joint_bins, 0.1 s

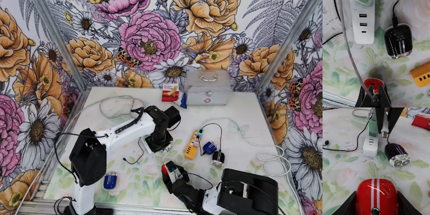R joints 71 102 16 57 34 13, 203 -17 41, 77 49 -40, 56 -82 9, 57. L joints -45 115 98 -71 3 -78, 271 24 109, -1 -4 -100, 55 -84 3, 8. Camera -72 -7 836, 62 4 -78, 6 -100 -1

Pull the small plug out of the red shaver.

128 128 128 129 128 128 123 128 128 128 128 128 128 0
